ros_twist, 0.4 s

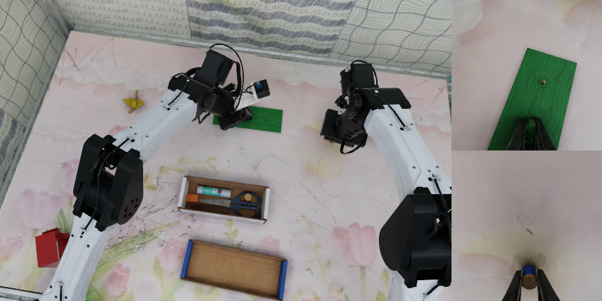R 509 -224 24, 16 -2 -99, -17 -99 0, 17. L 542 6 17, 22 -61 -76, -94 -34 0, 12. Camera 150 12 767, 35 4 -94, 15 -99 1

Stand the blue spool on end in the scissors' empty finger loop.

right_twist: {linear: {x: -0.002, y: -0.001, z: 0.034}, angular: {x: 0.00, y: 0.01, z: 0.01}}
right_gripper: {position: 0.013}
left_twist: {linear: {x: 0.002, y: 0.000, z: 0.002}, angular: {x: -0.01, y: -0.01, z: 0.00}}
left_gripper: {position: 0.024}
